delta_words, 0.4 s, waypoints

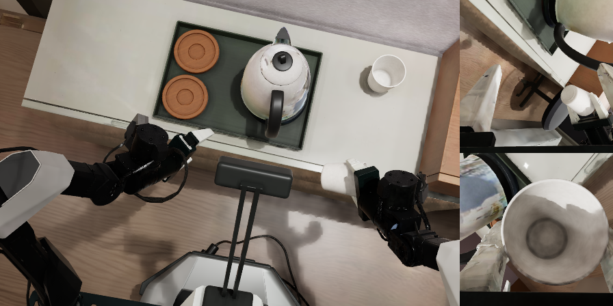R 257 1190 136, -26 77 58, 21 63 -75, 74. L -68 1151 196, 58 70 42, 52 -71 47, 90. Camera 1596, 0 99 16, 100 0 0

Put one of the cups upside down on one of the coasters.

R left 118 down 9 away 4 tipnear 2 cw 5 tipleft 19 close 40 L right 48 down 13 near 41 tipnear 14 ccw 7 tipright 13 open 1
